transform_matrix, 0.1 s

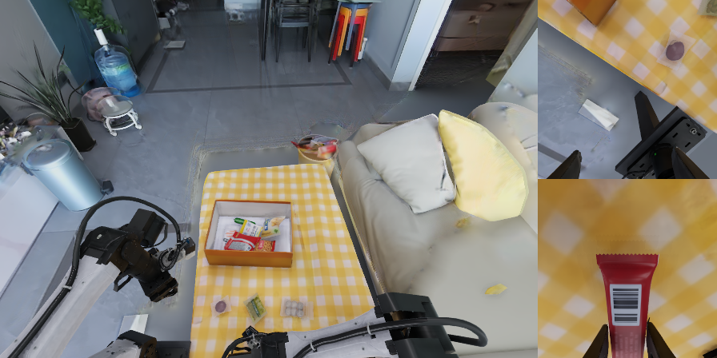R -26 -44 53, 1 -4 -100, 70 -72 3, 28. L 160 251 180, 10 -13 -99, -77 -64 1, 71. Camera -104 -21 859, 68 0 -73, 0 -100 0
right matrix: 0.716 0.698 0.009 -0.026 0.698 -0.715 -0.037 -0.044 -0.019 0.032 -0.999 0.053; gripper: 0.028
left matrix: 0.633 -0.767 0.103 0.160 -0.756 -0.641 -0.132 0.251 0.167 0.005 -0.986 0.180; gripper: 0.071

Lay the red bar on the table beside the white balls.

right matrix: 0.716 0.698 -0.001 -0.028 0.698 -0.716 0.010 -0.036 0.006 -0.007 -1.000 0.067; gripper: 0.026
left matrix: 0.635 -0.764 0.114 0.160 -0.752 -0.645 -0.135 0.251 0.177 0.000 -0.984 0.183
